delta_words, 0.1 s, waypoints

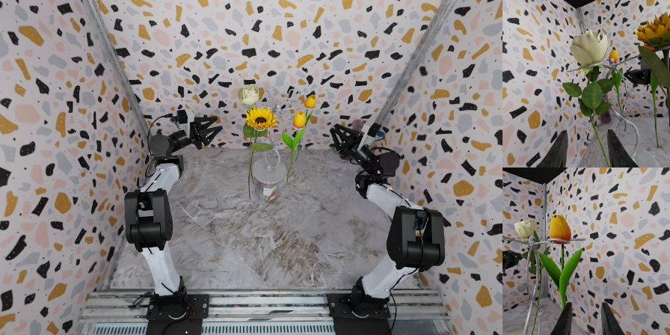R 309 487 590, -68 -37 63, 69 -2 73, 28. L -104 483 600, 89 -29 36, 42 21 -88, 39. Camera 885, 2 76 65, 100 -3 0

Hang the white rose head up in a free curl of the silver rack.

done
